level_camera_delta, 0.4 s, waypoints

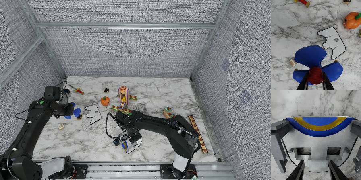R -12 817 299, 0 100 1, -53 -1 85, 44. L -383 692 416, 0 89 47, 100 0 0, 24. Camera 869, 0 77 64, 100 -1 0

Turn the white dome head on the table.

R497522503499501500501 L500500500500500500476
